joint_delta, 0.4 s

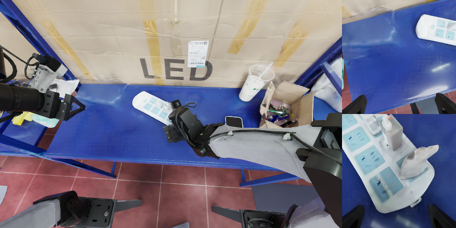R joints 49 109 56 4 15 17, 323 8 30, 59 30 -75, 45 -89 -1, 90. L joints 15 69 69 -61 16 26, 286 345 223, 51 -14 -85, -26 -97 0, 91. Camera 59 3 564, 51 6 -86, 6 -100 -3

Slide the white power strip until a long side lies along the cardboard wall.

R501506497519516500501 L500500500500500500501
